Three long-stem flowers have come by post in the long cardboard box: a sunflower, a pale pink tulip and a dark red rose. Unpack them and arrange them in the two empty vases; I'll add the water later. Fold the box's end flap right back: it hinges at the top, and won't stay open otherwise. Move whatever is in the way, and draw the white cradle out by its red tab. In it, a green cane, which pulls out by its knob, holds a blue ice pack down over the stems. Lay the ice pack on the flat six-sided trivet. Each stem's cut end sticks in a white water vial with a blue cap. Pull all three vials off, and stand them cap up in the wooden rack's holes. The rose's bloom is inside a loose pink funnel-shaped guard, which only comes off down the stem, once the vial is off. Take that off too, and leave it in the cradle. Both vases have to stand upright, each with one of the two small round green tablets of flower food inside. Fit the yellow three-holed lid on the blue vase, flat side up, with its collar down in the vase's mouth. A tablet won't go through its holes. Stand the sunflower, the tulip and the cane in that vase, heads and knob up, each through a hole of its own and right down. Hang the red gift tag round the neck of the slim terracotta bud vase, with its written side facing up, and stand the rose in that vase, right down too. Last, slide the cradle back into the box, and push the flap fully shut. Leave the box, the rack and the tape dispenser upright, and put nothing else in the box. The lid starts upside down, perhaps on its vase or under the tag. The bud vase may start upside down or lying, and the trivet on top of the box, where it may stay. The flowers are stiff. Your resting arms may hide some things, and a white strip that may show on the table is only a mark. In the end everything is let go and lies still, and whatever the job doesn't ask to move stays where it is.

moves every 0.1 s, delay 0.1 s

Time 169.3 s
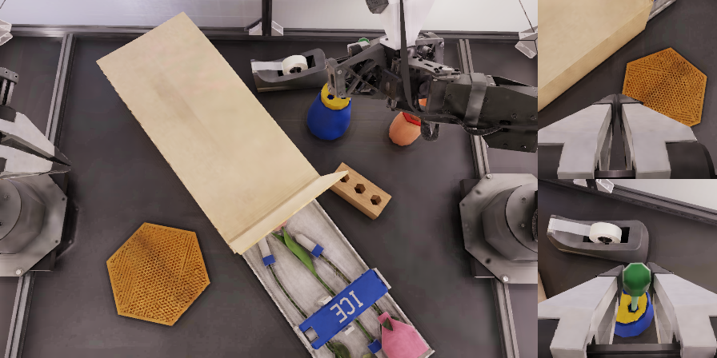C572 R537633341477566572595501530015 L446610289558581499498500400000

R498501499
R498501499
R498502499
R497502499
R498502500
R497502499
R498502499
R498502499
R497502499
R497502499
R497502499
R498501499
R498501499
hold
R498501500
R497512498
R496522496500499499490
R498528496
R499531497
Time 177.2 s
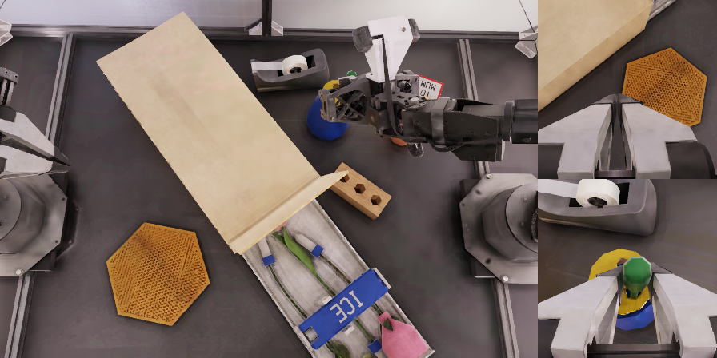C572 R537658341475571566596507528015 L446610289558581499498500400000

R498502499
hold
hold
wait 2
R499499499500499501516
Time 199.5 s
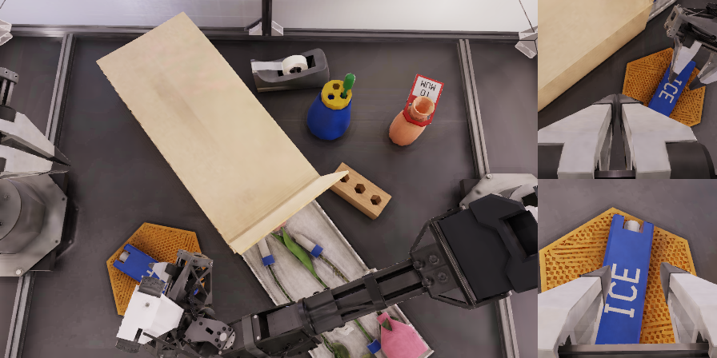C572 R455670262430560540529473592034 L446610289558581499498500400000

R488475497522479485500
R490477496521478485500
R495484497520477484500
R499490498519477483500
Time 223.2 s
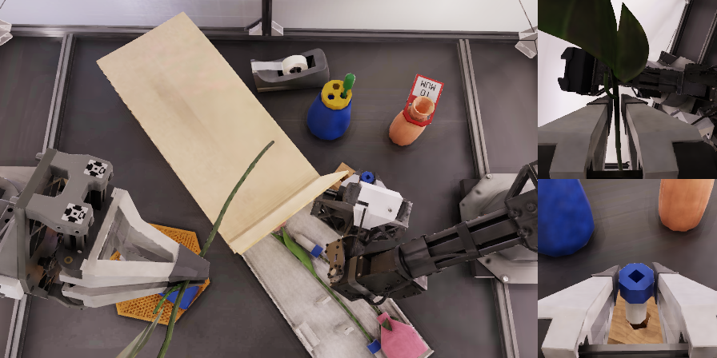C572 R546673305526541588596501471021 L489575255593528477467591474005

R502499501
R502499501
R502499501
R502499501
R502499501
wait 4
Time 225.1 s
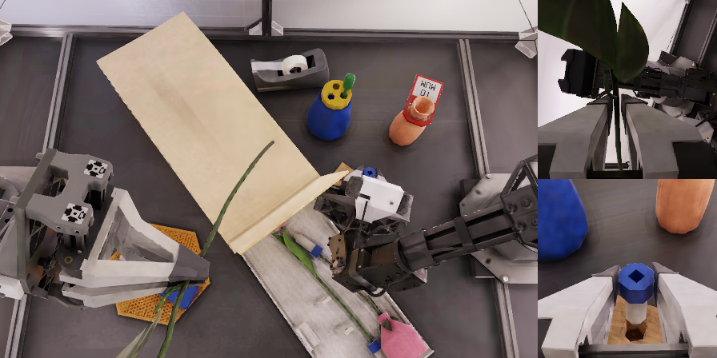C572 R548676308527541587595500470021 L489575255593528477467591474005

R499503499
R499503499
R499504499
R499504499
R499503499
R498503499
R499503499
R498503499
R499503499
R499503499
R499503499
R499503499
R499503499
R498503499
R498501499
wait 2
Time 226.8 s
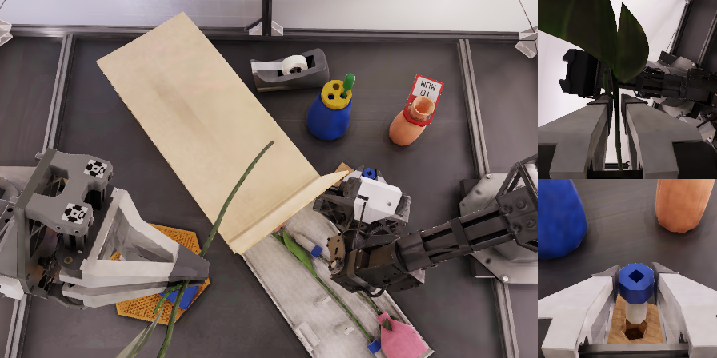C572 R548676308528540587595500470021 L489575255593528477467591474005

hold
R497505497499499502490
R495509495
R495512495
R497513496
R498514496
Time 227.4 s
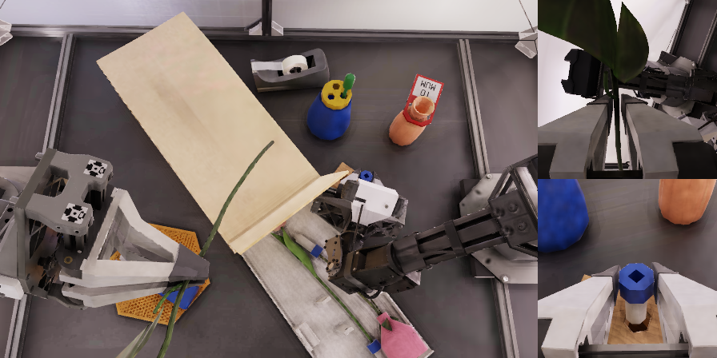C572 R547679307527541587595500470021 L489575255593528477467591474005

R498515497
R500510500
R503505502500500500490
R503502502
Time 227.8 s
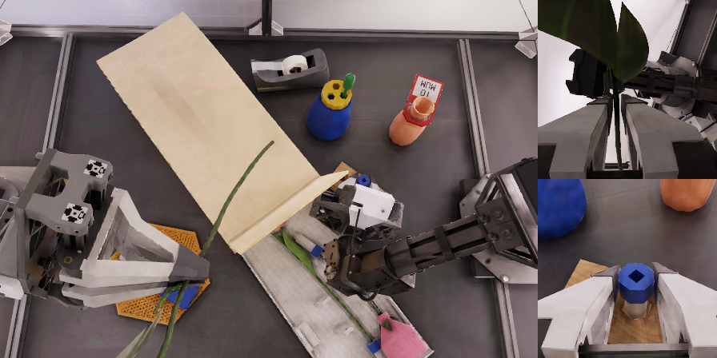C572 R547683306527541587595501470021 L489575255593528477467591474005

R503501502
R503501502
R503501502
R502501501
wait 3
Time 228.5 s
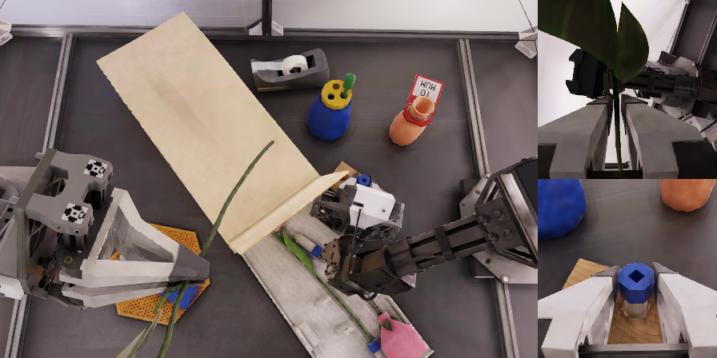C572 R547683307527541587595501470021 L489575255593528477467591474005

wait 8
R500500501500500500514
R500500500500500500511
R500500500500500500508
hold
hold
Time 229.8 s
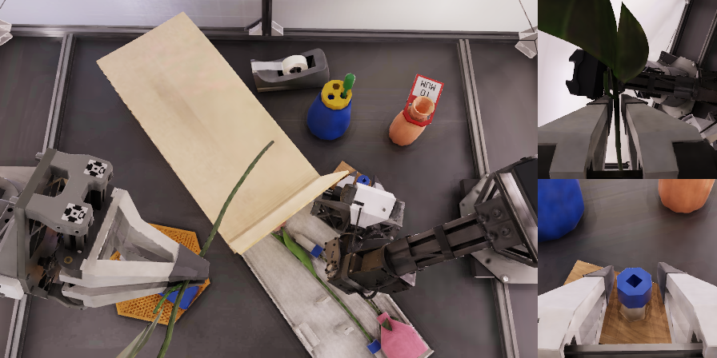C572 R547683307527541587595501470030 L489575255593528477467591474005

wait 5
R497491489 L505504510499498503496
R494482480 L510510520496496507496
R500462479498493501500 L520516539493492511496
R507445483496487504500 L527519553490489514496
R520435497494481505500 L530522561487489515496
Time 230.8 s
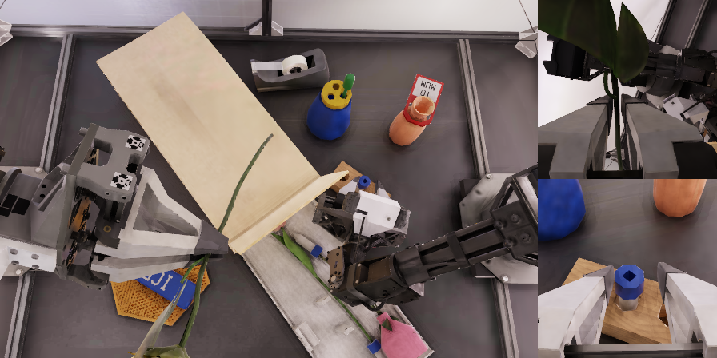C572 R548675302524541588596500473030 L494580263591536480459585468005

R529434508493477505500 L530522563485491514496
R525440521492471505500 L530522563483493512496
R518446530491466506500 L531521562482495511496
R501470531492471506500 L531521561480497508496
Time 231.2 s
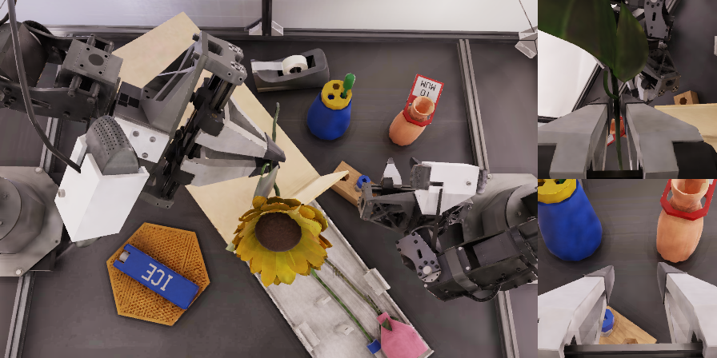C572 R556653306495550586600504504030 L505590285585550483449570450005

R488491530494477505500 L531520560479499506496
R479504528496480503500 L530519561479501502496
R477506527496481503500 L530518561478502499496
R469513530496479503500 L530518561478503496496
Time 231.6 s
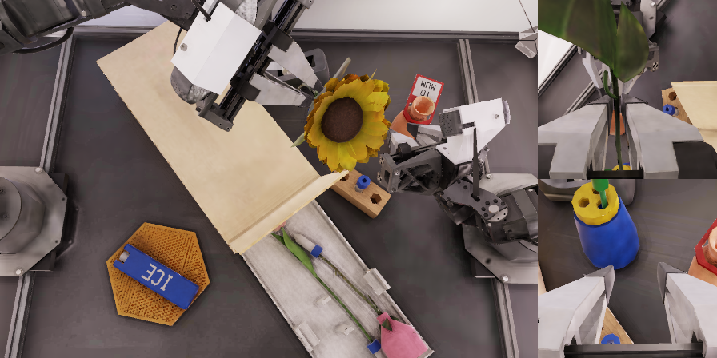C572 R553650318466557575593513533030 L519601309580551469444548433005

R462519535495478503500 L530517560478505493496
R467519529496481502500 L525518552479505493496
R475515521497485501500 L520519544480505495496
R484509509499490500500 L511517526487503497496
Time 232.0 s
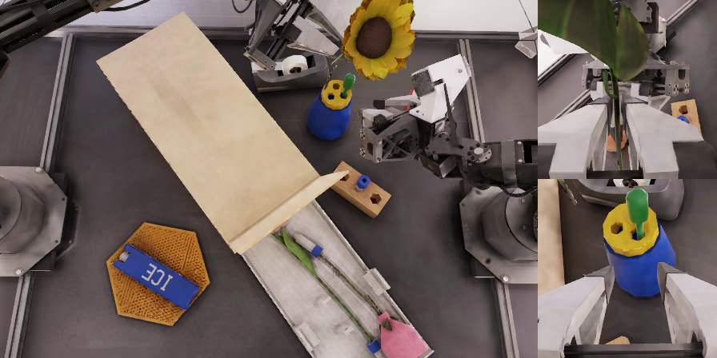C572 R543655329450558564585519549030 L529610327580540456442533425005

R491504503500495500500 L504515512493502497496
R495501500 L500504502498502496496
R496501499 L499497498499502497496
R497501499 L498494499
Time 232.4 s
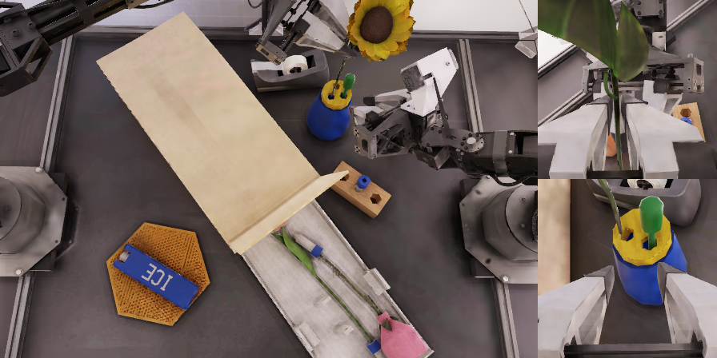C572 R541656330446558561582519554030 L531617332580535451441527424005

R497501499 L498494500
R497501499 L497493500
R497501499 L497493500
R497501499 L497492499
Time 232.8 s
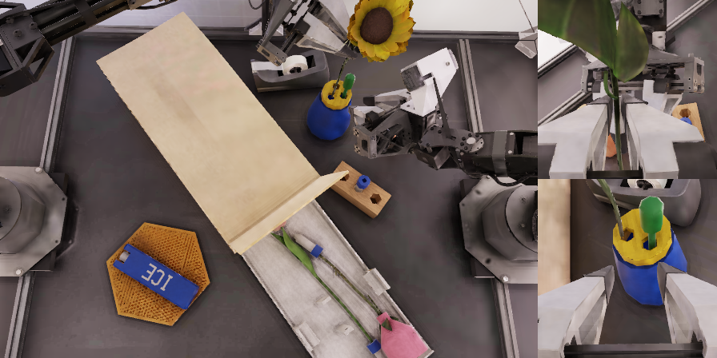C572 R541656330446558561582519554030 L532618332580535451441527424005

R497501499 L497492500
R497501499 L497493500
R497501499 L497492499
R497501499 L497493500
R497501499 L497491499
R497501499 L497492499
R497501499 L497493500
R497500499 L497492499
R498499500 L497492499
R498498500 L497492500
R498498500 L497492499
R498498500 L497491502
R498498500 L496491505
R498498500 L496489505501500497496
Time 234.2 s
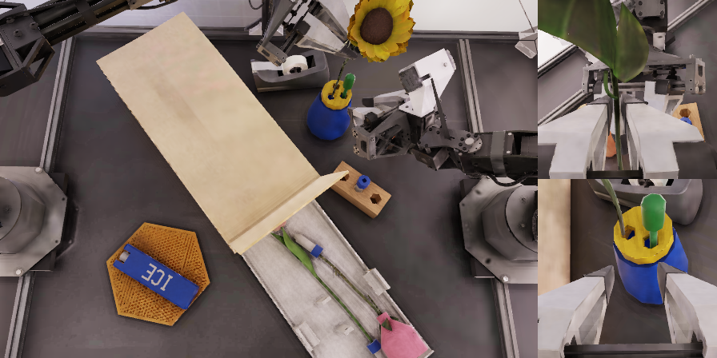C572 R541657330446558561582519554030 L532618332580535450441526424005

R498498500 L496487506502500497496
R498498500 L497487504501500497496
R498498500 L497487502501500497496
R498498500 L497491501
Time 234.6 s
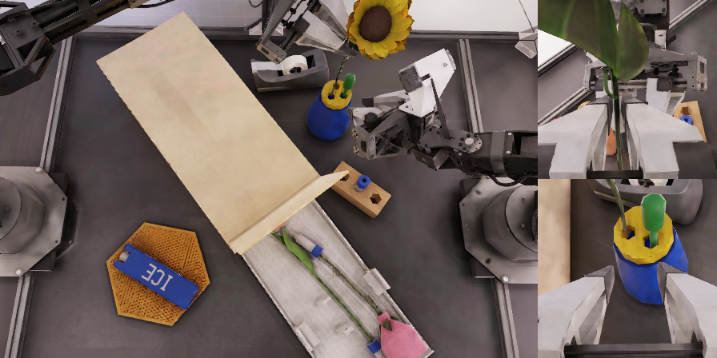C572 R541657330446558561582519554030 L531618333580535451441526424005

R498499500 L497491499500501498496
R498498500 L497492499
R498498500 L497491499
R498497500 L497491499
R498498500 L497491499
R498497500 L497491500
R498498500 L497491500
R498497500 L497491500
R498498500 L497491500
R498497500 L497491500
R498498500 L497491500
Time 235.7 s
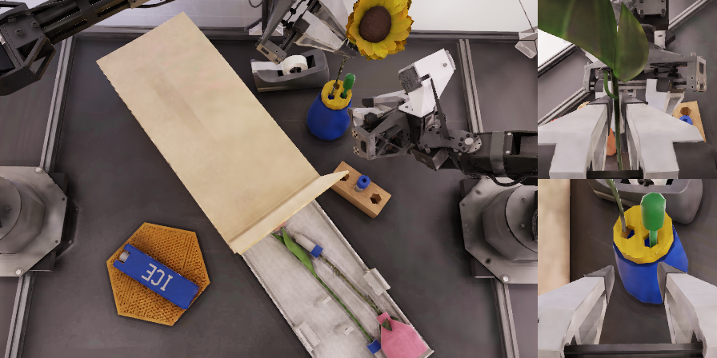C572 R541657330446559561582519554030 L531618333580535450441526424005

R498497500 L498493500
R498497500 L498493501
R498497500 L498494500
R498498500 L498494500
R498497500 L498494500
R498498500 L498494500
R498497500 L498494500
R499498501 L498494500
R498498500 L499494499
R498498500 L498494500
R498497500 L498494500
R498498500 L499494499
R498497500 L498494500
R498498500 L499494499
R499498501 L496492498502500498496
R499498501 L494490496502500497496
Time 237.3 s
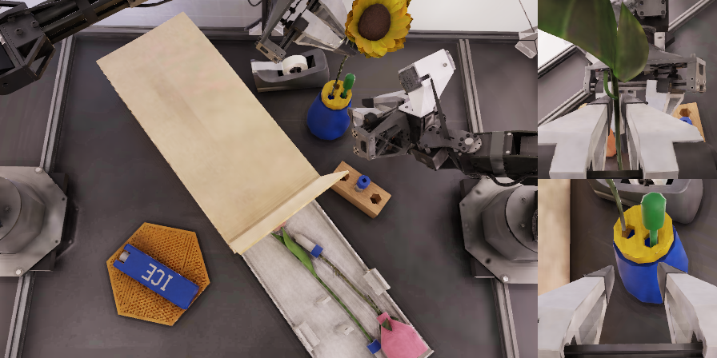C572 R541657330446559561582519554030 L531618333580534450441527424005

R498498500 L495493493
R498497500 L498499492501501499496
R498498500 L499503493
R499498501 L499505493
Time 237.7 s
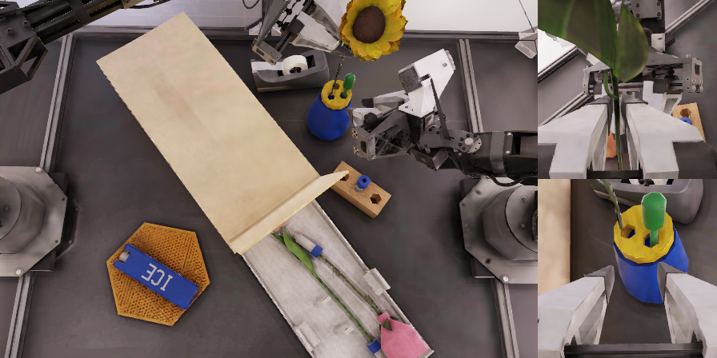C572 R541657330446559561582519554030 L530618332580533450441528424005

R498497501 L500507498500500500496
R498497500 L502510502499499501496
R498498500 L502506501
R498498500 L502506500
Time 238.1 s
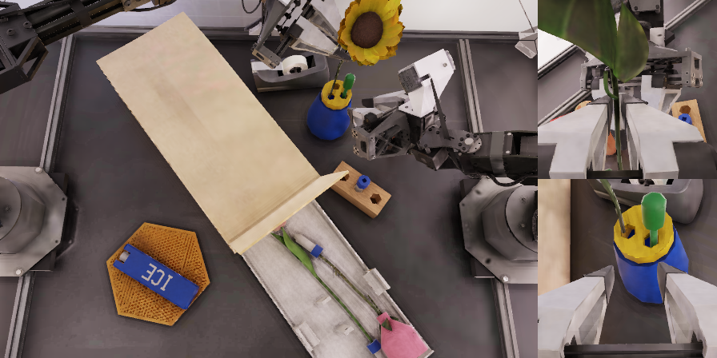C572 R541657330446559561582519554030 L530619332580533451441529424005

R499498501 L501506499
R499498501 L501506500
R498498500 L501506500
R498497500 L501506499
R498498500 L501505499
R499498501 L501506500
R499498501 L501506500
R498497500 L501505500
R498498500 L501505499
R498498500 L501504499
R499498501 L501503498
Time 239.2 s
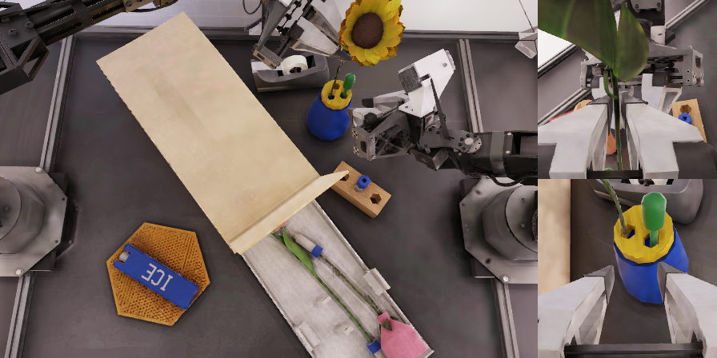C572 R541657330446559561582519554030 L530620332580534451442528424005

R499498501 L501503498
R498498500 L501504499
R498498500 L501503499
R498498500 L500503499
R499497501 L501503498
R499498501 L501503498
R498498500 L501503499
R498497500 L501503499
R498498500 L501502498
R499498501 L500502499
R499498501 L500502499
R498498500 L501503499
R498498500
R498497500
R498497500
R499498501 L501501498
R499498501
R498498500
R498498500 L499511497501500499496
R498498500 L498521495503500498496
R498498500 L497527493504500498496
R499497501 L497525491505500497496
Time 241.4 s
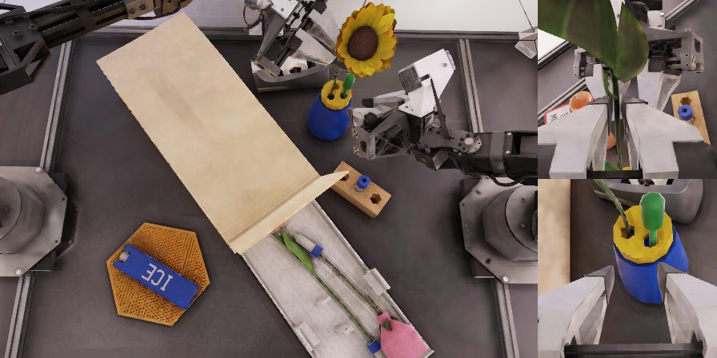C572 R541657330446559561582519554030 L530627332580534451442530424005

R499498501 L497529491504500497496
L497533492505500497496
L497532495505500496496
L498530496506500496496
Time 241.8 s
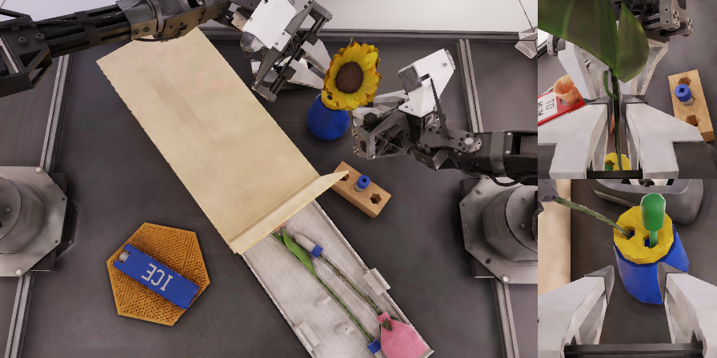C572 R540657330446558561582519554030 L529639330582534453443537427005

L499529498506500496496
R499498500 L499527498506500497496
L499512497503500497496
L499498496
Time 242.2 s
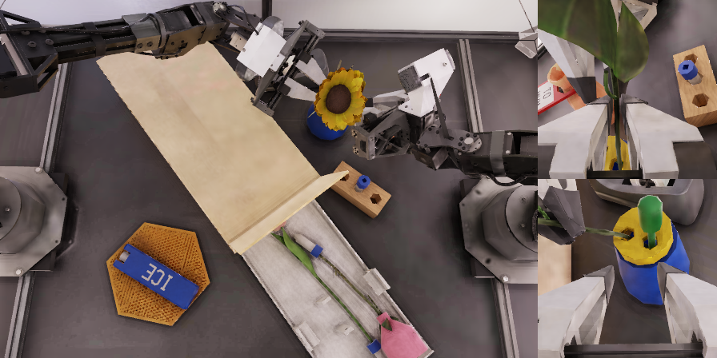C572 R540656330446558561582519554030 L528648330584533457445547431005

L499495495
L499496495
L499496496
L499496495
L499495495
L499496495
L499495495
L499496495
L499495495
L499496495
L499496495
L499496495
L499495495
L499496495
L499495495
L499495495
L499496495
L500495496
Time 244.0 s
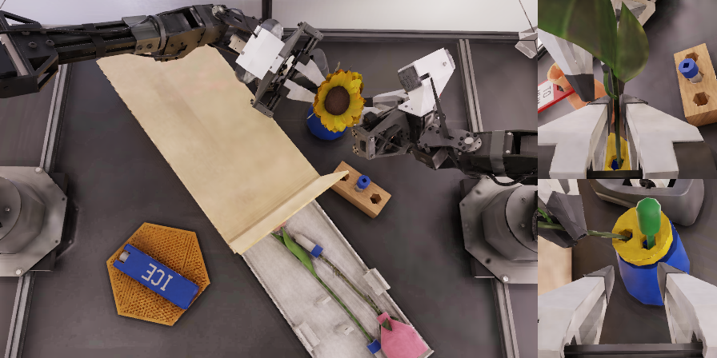C572 R540656330446558561582519554030 L528648330584533457446547430005

L500495496
L499496497
L499496497
L499496497
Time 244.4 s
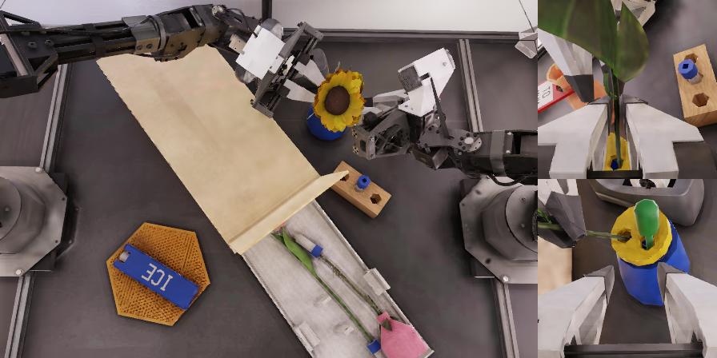C572 R540656330446558561582519554030 L528648329584533457446547430005

L500496497
L500497497
L500497497
L500497497
L500497497
L500497498
L499498499
L499498500
hold
